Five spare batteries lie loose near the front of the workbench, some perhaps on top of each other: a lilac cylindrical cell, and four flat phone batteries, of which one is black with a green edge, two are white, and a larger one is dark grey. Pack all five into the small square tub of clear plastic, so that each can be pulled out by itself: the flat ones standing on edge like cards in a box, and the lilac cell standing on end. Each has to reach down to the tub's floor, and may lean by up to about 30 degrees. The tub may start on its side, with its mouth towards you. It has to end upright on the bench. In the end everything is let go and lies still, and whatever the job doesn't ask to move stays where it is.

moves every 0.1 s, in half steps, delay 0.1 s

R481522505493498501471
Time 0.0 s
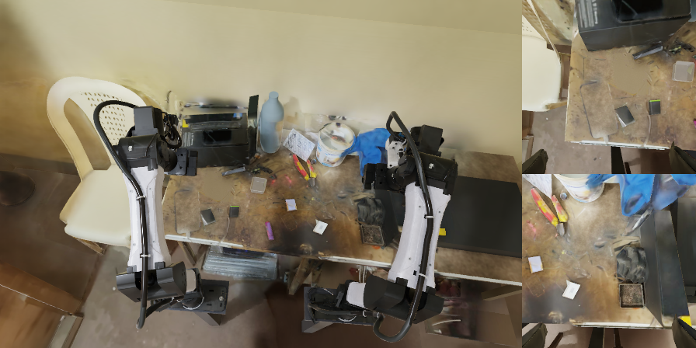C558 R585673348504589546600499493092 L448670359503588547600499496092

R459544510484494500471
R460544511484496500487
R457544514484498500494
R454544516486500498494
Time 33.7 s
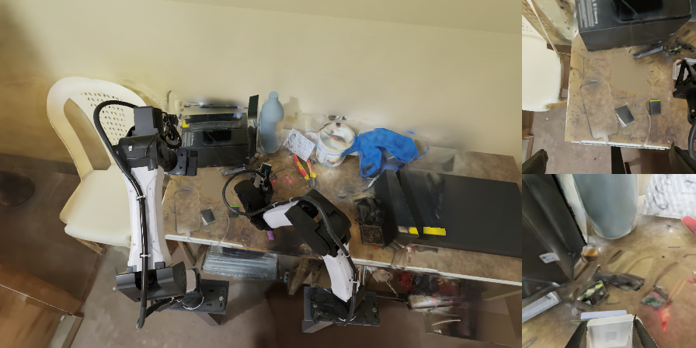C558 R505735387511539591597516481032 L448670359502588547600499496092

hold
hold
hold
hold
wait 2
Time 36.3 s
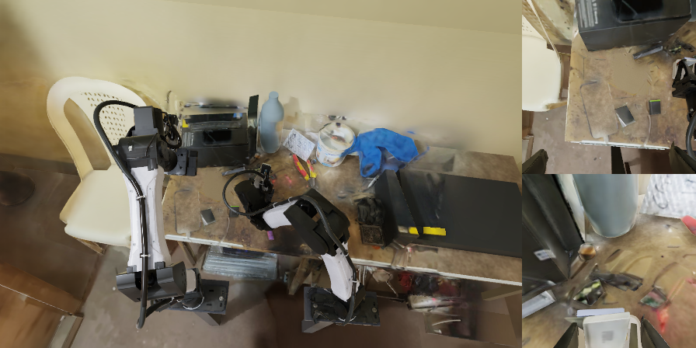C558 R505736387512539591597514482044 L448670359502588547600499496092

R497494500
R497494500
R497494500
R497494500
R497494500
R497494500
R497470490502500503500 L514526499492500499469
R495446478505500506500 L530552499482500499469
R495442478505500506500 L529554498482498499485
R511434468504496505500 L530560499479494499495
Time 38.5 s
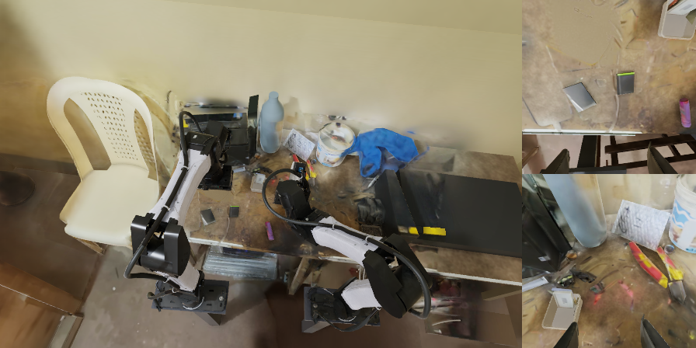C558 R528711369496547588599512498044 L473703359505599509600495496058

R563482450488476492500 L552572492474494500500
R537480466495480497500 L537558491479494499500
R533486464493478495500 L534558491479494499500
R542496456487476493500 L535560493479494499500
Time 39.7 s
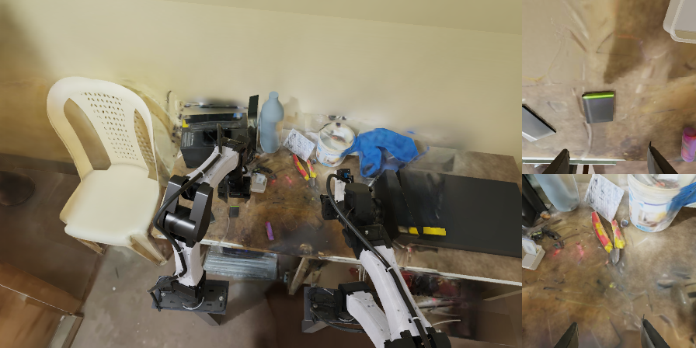C558 R558703352486563577599507513044 L485729361503599487600497498058

R543450461498468497500 L481548502495498504500
R518450475506468498500 L480542498494498505500
R514446476508464497500 L485526494494500505500
R523450468502464496500 L489516493494500502500
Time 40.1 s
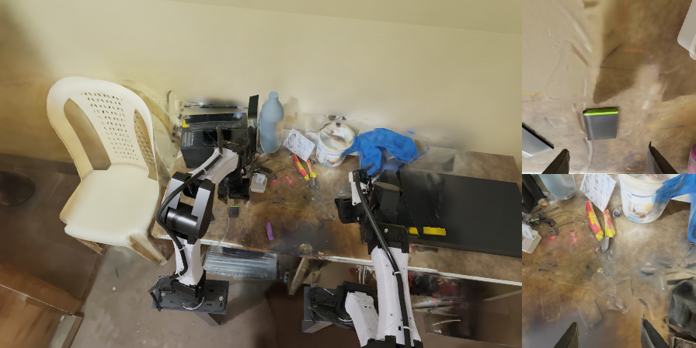C558 R568699346480568571598507520044 L484733362503599487600497499057

R539444469501464494500 L489514493495500504500
R518452483508466494500 L489514493495500504500
R516466498511468491500 L489514493495500504500
R519482498508472491500 L489514493495500504500
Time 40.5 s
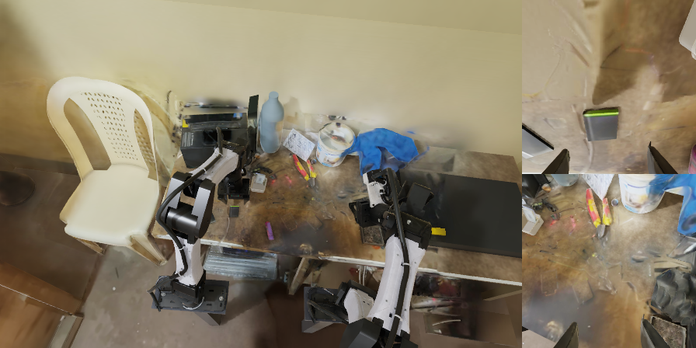C558 R575694342476571566596507527044 L484733362503599487600497499057

R530490499504478492500 L489514493495500504500
R520488499505480493500 L491512495
R512490506508484494500 L493506498
R506494508508488494500
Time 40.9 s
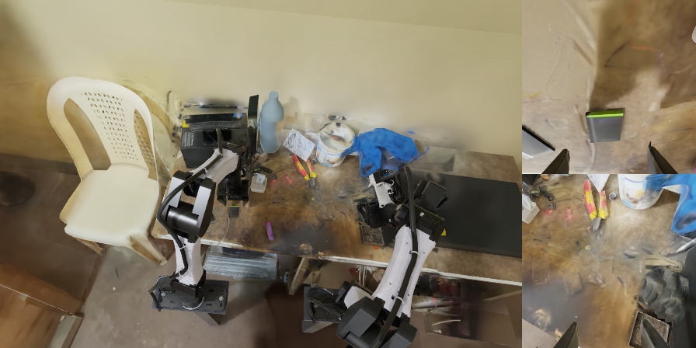C558 R581695341475573563594504533044 L483735361502599485600498499057

R505498509508492497500
R505500509506494498500
R505504506
R504508505503496500500
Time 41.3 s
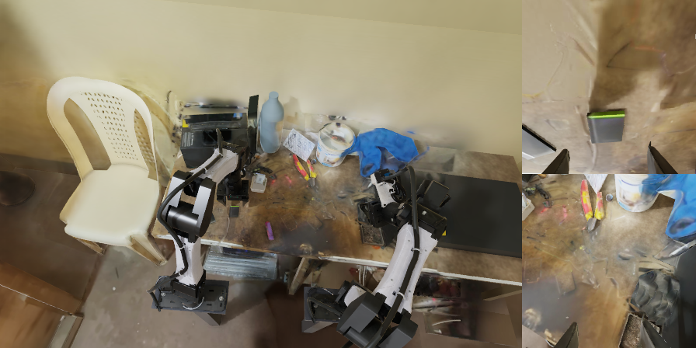C558 R584696343476573564594501535044 L483735361501599485600499499057

R505510506502498499500
R500512503
R497514500
R495514497
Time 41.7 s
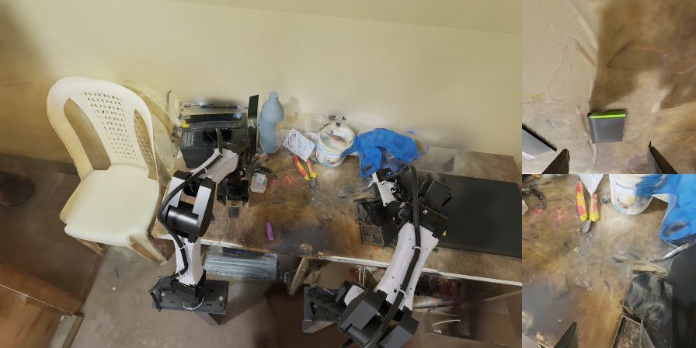C558 R585695344477572565594498535044 L483735361501599485600499499057

R495512497
R493512495
R493512495
R493512495
R493512495
R493512495
R495508497
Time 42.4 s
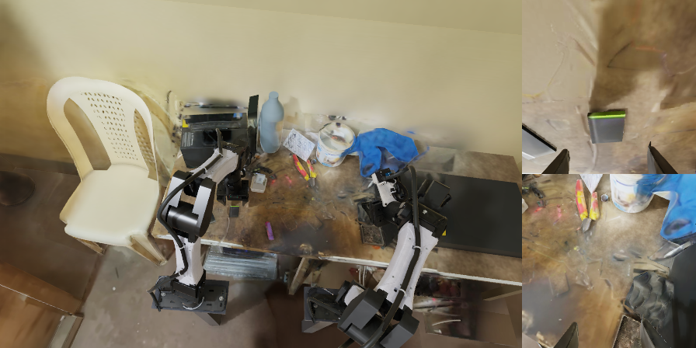C558 R585696344477573565594499535044 L483735361501599485600499499057

R496502498
hold
R496498501
R496498501
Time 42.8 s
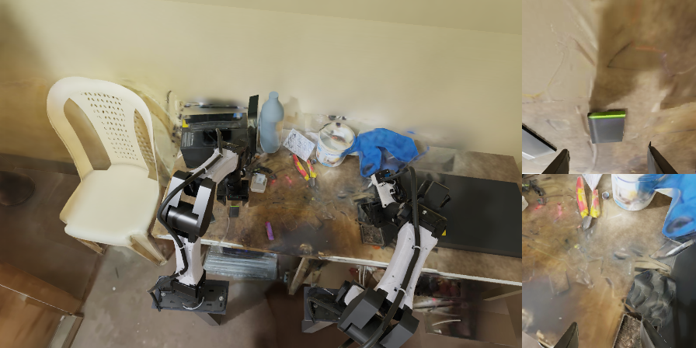C558 R585697343477573564594499535044 L483735361501599485600499499057

R496498501
R496498501
R496498501
R496498501
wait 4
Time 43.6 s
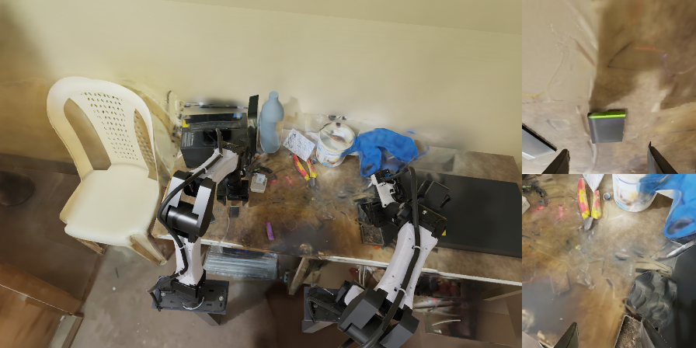C558 R585697343476573564593500536044 L483735361501599485600499499057

L500514500
L498524501
L497530500
L498528497497498500500
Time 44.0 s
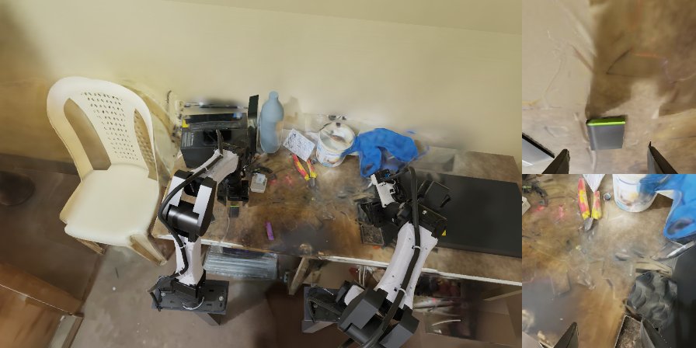C558 R585697343476573564593500536044 L483737362501599485600498499057

L498518497
L498514497
L500514497
L502518499
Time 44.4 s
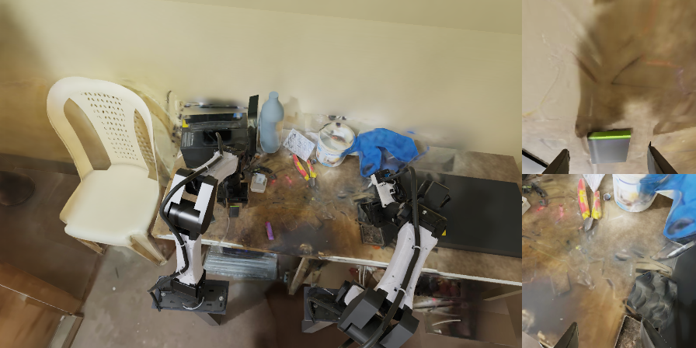C558 R585697343476573564593500536044 L482741362501599485600499500057

L502520496
L502516496
L502510496
L502504499
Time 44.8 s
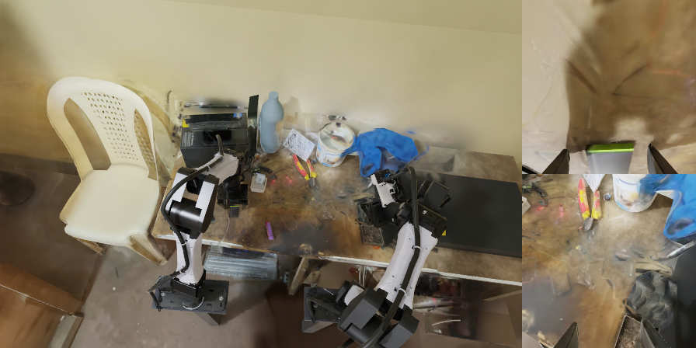C558 R585697343476573564593500536044 L482743362501599485600499500057

L500502497
L502502496
L502502496
L502502496
L502502496
L500502497
L500502497
L502502496
hold
L500502497
L500502497
L502502496500500500495
L502502496500500500495
L500502497498500501492
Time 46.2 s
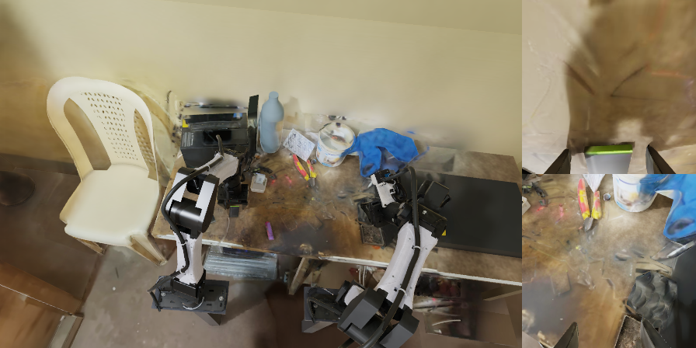C558 R585697343476573564593500536044 L482743362502599485600498500054

L500502497498500501492
L500502497498500501492
L499502498498500501492
L499502498500500503492
